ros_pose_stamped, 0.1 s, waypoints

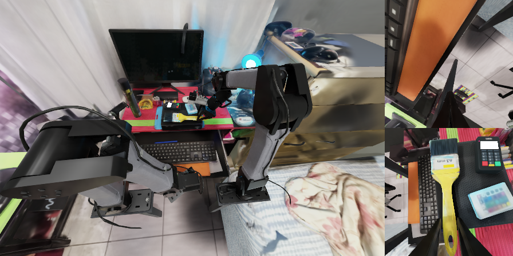R 349 -88 96, 1 57 -82, 99 -13 -8, 32. L 58 60 -61, 20 6 -98, -81 -54 -20, 0. Camera -85 2 570, 60 -8 -79, -9 -100 4
right_pose: {position: {x: 0.3492, y: -0.0877, z: 0.0961}, orientation: {x: -0.726, y: -0.619, z: -0.199, w: 0.222}}
right_gripper: {position: 0.0317}
left_pose: {position: {x: 0.0577, y: 0.0604, z: -0.0608}, orientation: {x: -0.875, y: 0.472, z: -0.075, w: 0.073}}
left_gripper: {position: 0.0000}

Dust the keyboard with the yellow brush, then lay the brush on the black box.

right_pose: {position: {x: 0.3572, y: -0.0852, z: 0.0858}, orientation: {x: -0.724, y: -0.618, z: -0.210, w: 0.225}}
right_gripper: {position: 0.0000}
left_pose: {position: {x: 0.0681, y: 0.0490, z: -0.1033}, orientation: {x: -0.861, y: 0.493, z: -0.110, w: 0.069}}
